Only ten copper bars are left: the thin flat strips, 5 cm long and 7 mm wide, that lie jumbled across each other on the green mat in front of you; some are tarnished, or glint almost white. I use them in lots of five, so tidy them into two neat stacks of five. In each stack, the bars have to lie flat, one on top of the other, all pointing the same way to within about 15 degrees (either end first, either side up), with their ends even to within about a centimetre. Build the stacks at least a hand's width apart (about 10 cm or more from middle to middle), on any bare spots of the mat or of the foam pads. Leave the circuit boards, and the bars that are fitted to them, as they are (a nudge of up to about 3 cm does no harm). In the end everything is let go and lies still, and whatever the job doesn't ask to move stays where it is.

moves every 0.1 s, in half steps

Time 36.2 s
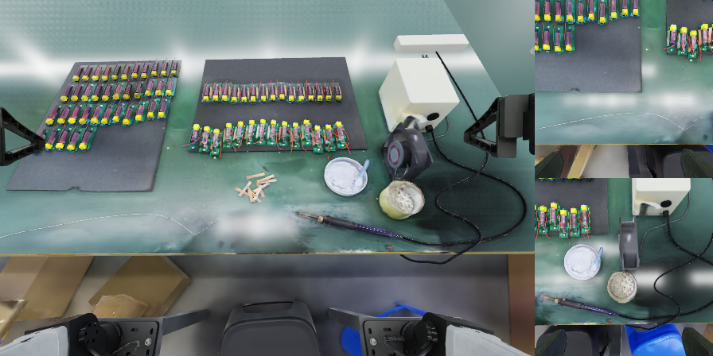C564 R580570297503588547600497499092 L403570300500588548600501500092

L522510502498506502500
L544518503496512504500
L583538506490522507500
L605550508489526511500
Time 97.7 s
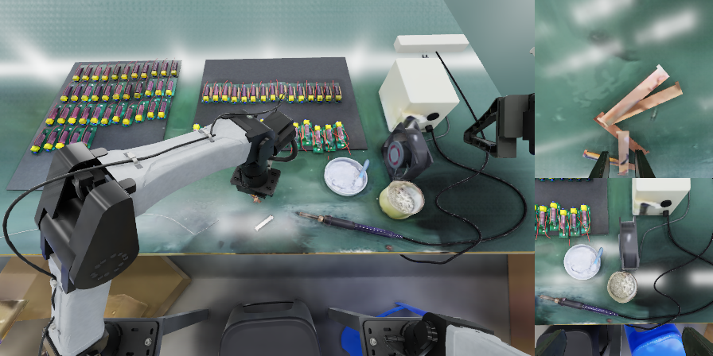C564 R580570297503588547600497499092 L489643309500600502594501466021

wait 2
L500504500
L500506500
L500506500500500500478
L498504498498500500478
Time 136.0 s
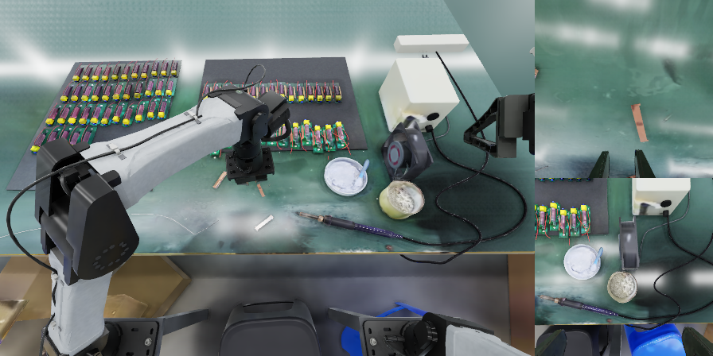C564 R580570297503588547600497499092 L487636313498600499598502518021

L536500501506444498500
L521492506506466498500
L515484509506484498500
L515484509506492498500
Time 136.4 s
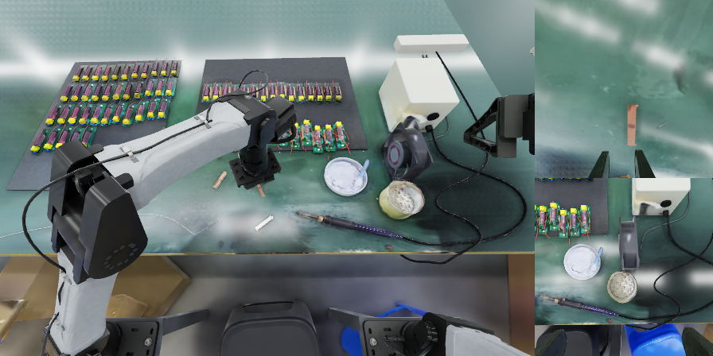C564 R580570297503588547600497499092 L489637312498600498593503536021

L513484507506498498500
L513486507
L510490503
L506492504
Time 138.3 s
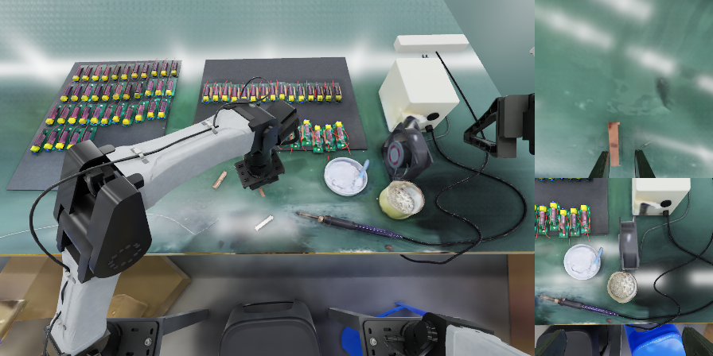C564 R580570297503588547600497499092 L492641314500600503593499537021

L489520489496500504500
L489518489
L491514491
L496506494
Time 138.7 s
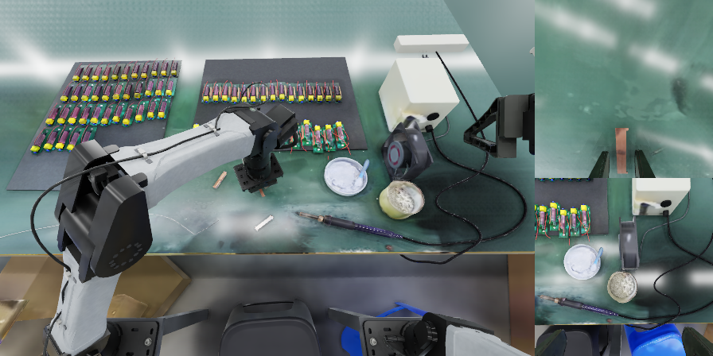C564 R580570297503588547600497499092 L491644313499600501593501537021

hold
hold
L500504500
L500506500
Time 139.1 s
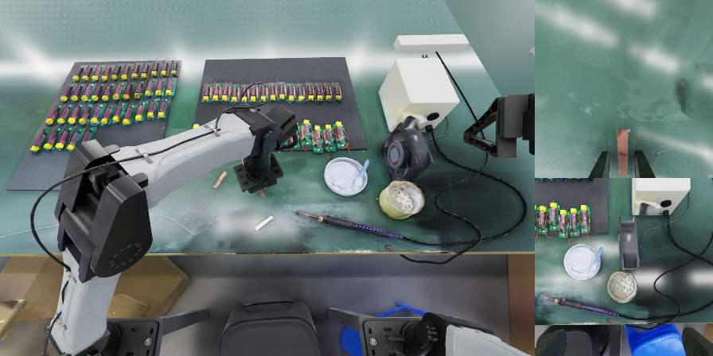C564 R580570297503588547600497499092 L490644313499600501593501537021

L500506500500500500478
L500506500500500500478
L500506498498500500494
L498506496498500500495
L498506496498500500495
L498506496
L498506496
L504462504506500494495
L509418509513500487495
L484406507506516494495
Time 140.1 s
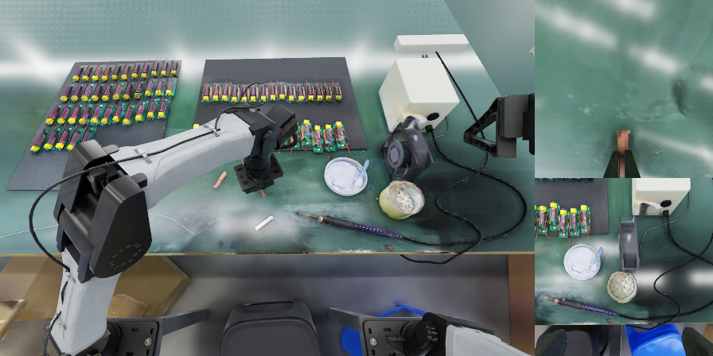C564 R580570297503588547600497499092 L490643313498600501593501536006

L458396507498532502495
L434408523502568498495
L417422546509594489495
L395442546509614489495
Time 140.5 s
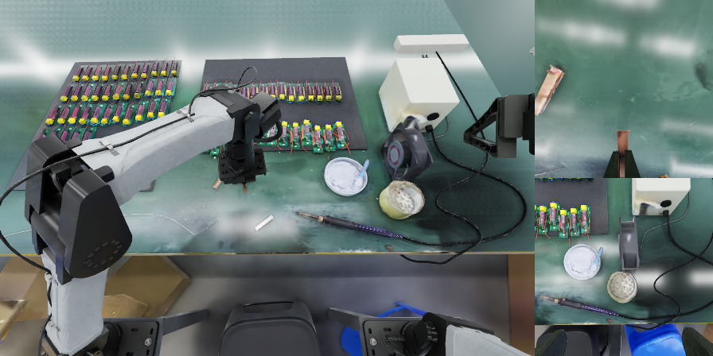C564 R580570297503588547600497499092 L479635314496600498600504508006

L391456540507624491495
L418476528506608494495
L443488520506588494495
L467494517508558493495
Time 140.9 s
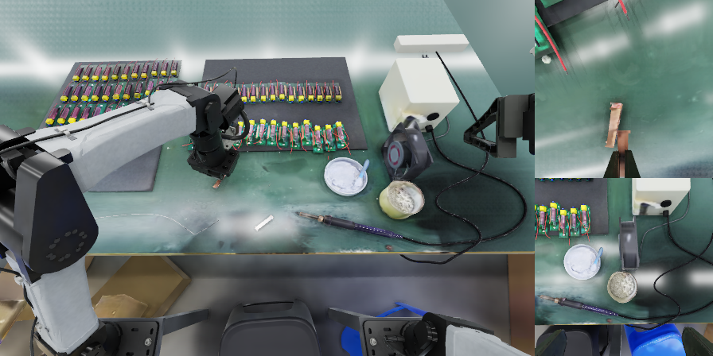C564 R580570297503588547600497499092 L465638318497600497593502463006

L481492513508536493495
L491478513510520493495
L495468512510510493495
L497462512510506493495
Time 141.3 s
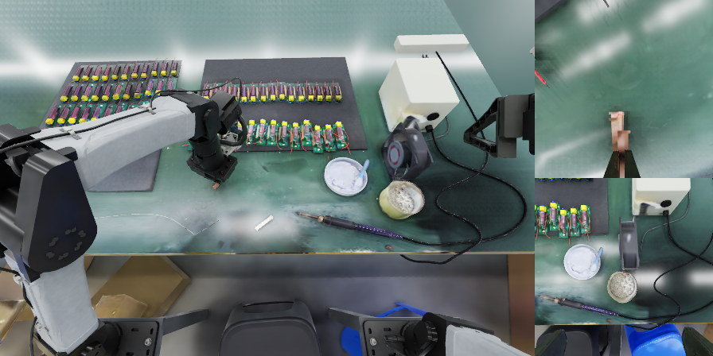C564 R580570297503588547600497499092 L464641318497600497588501452006

L497460514510504493495
L499460514510502493495
L499460514510502493495
L499464512508500493495
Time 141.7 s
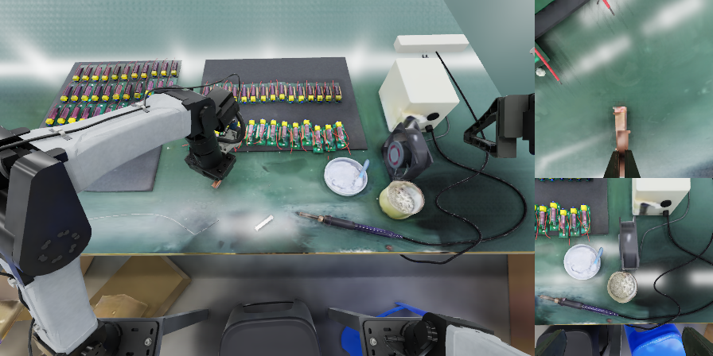C564 R580570297503588547600497499092 L463638319499600500587501451006

L501478508506500496495
L502490504
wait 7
L504510502
L508522499500502500495
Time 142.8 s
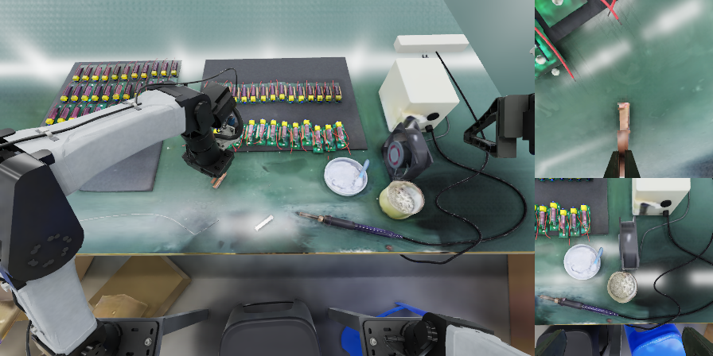C564 R580570297503588547600497499092 L463636320500600502587501451006

L506530500
L499538492
L495542486494500504495
L493542482492500505495
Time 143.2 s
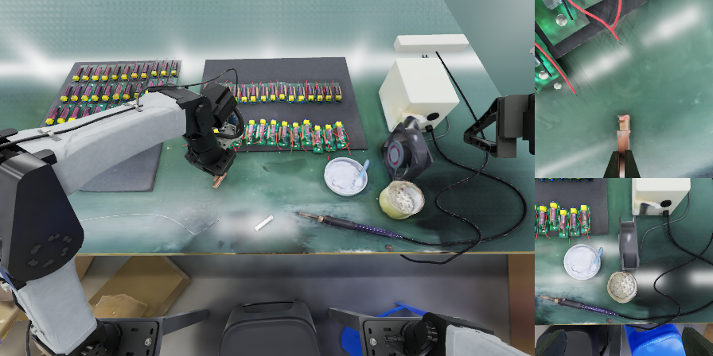C564 R580570297503588547600497499092 L464637322502600505587501451006

L493536484490500505495
L493532484490500505495
L493530486490500505495
L493530486492500505495
L495530484492500505495
L495530484492500505495
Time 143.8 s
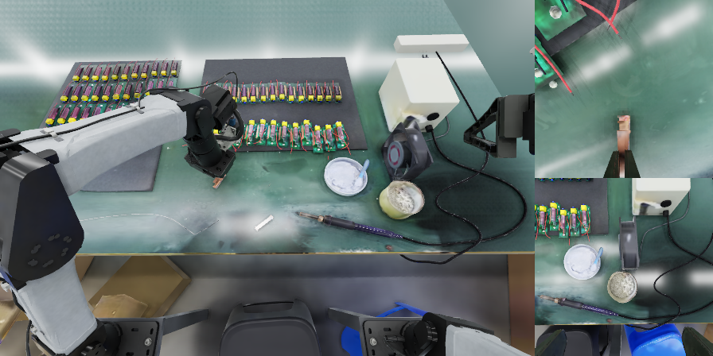C564 R580570297503588547600497499092 L464638321501600504587501451006

L495526490492500505495
L498520494
L500512496
L500500500
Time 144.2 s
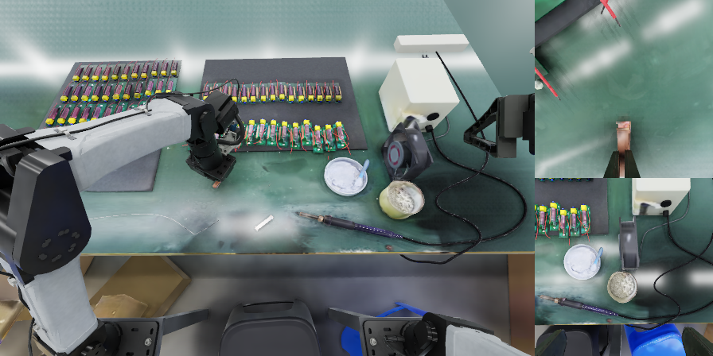C564 R580570297503588547600497499092 L463642320500600501587501451006

hold
hold
L500498500500500500519
L500498500500500500519
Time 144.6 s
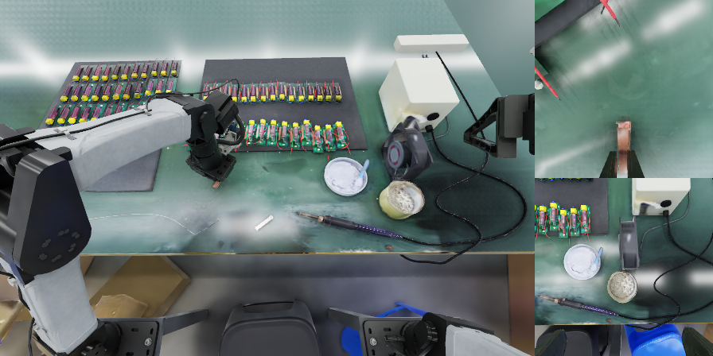C564 R580570297503588547600497499092 L463642320500600501587501451023

L502498500500500500513
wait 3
L505470508508500495500
L507442512515500491500
L509434491510504493508
L512426467504508498508
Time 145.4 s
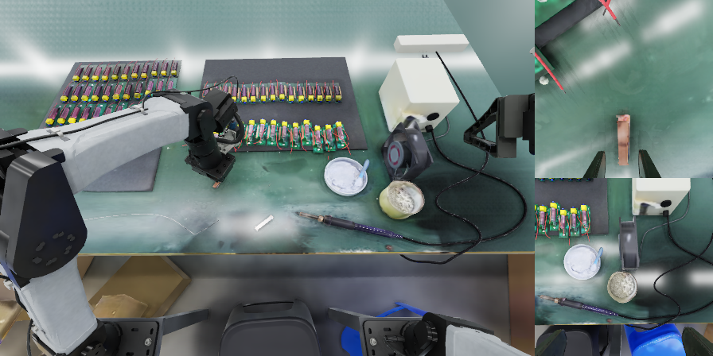C564 R580570297503588547600497499092 L463639319500600501587501451029

L523424438506516496511
L536424423513522491508
L535426407517526489511
L535430407519526487508
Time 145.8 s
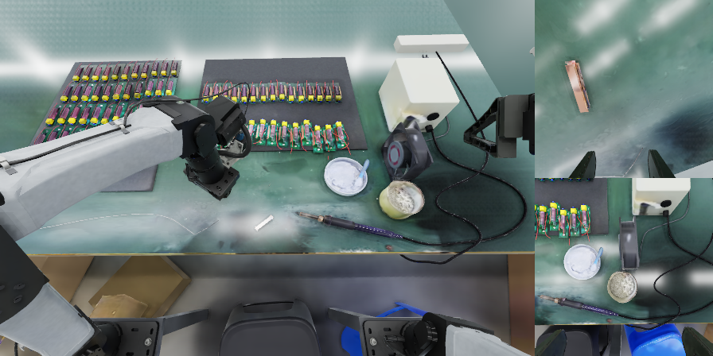C564 R580570297503588547600497499092 L469630305502600504581501441044

L525442430515520489512
L516452451511514491508
L506468475508506493500
L501478488506502496500
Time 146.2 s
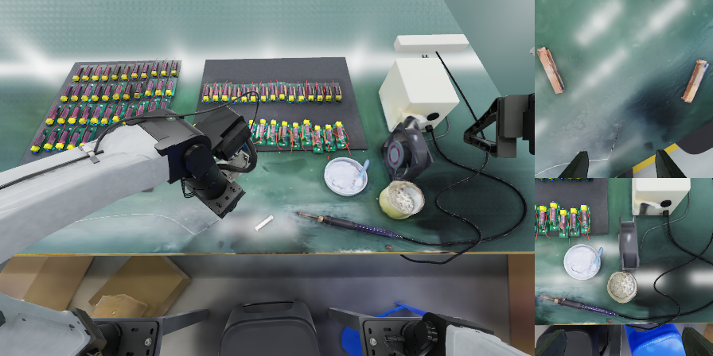C564 R580570297503588547600497499092 L472625297505600508576501435053

L498482494504500496500
L498484494
L498484494
L496484494
L498484498
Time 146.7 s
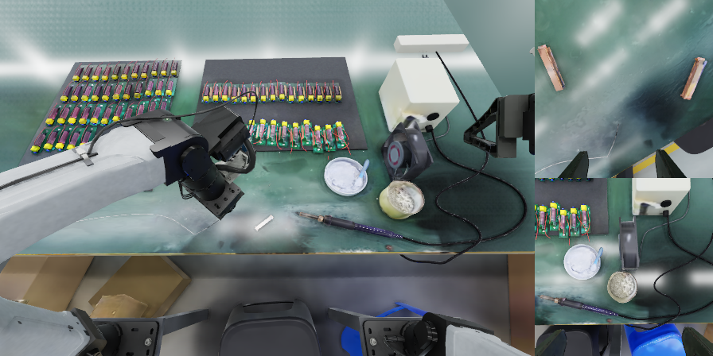C564 R580570297503588547600497499092 L471623297506599509576501435053

L500488500
hold
hold
hold
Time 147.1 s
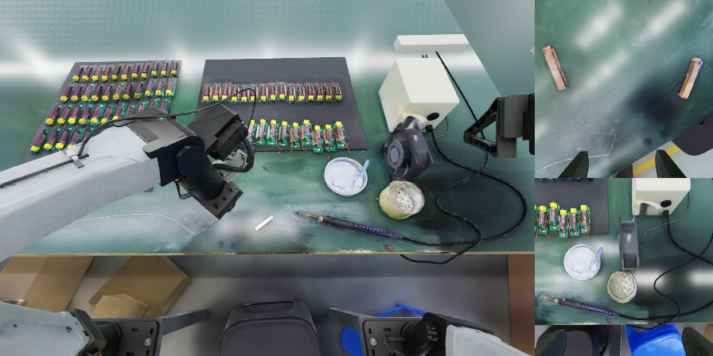C564 R580570297503588547600497499092 L471622297507599509576501435053

hold
hold
hold
hold
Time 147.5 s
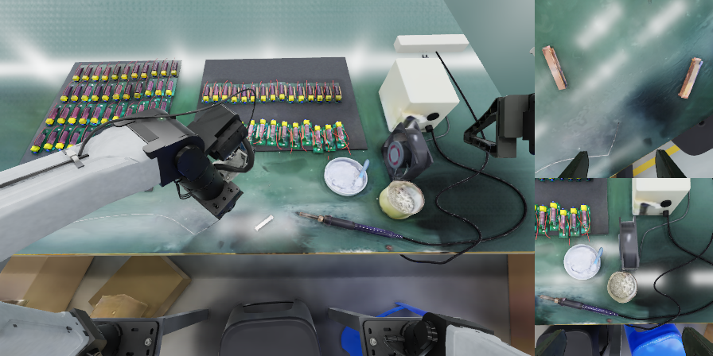C564 R580570297503588547600497499092 L471622297507599509576501435053

hold
hold
hold
hold
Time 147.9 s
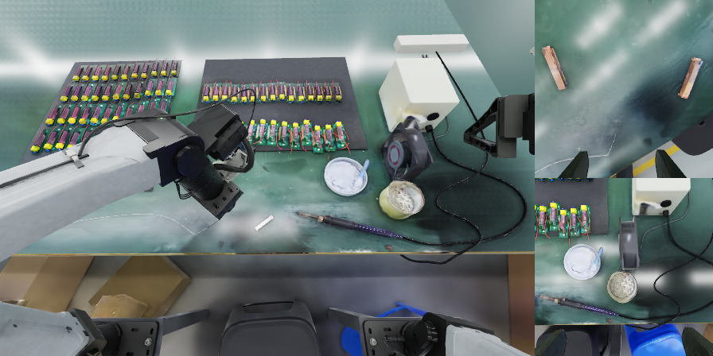C564 R580570297503588547600497499092 L471622297507599509576501435053

hold
hold
hold
hold
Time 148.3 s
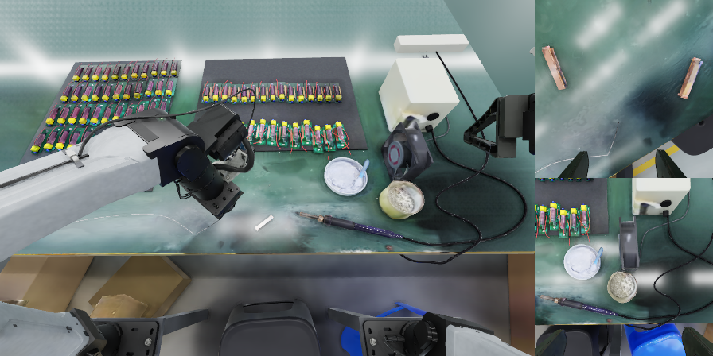C564 R580570297503588547600497499092 L471622297507599509576501435053

done
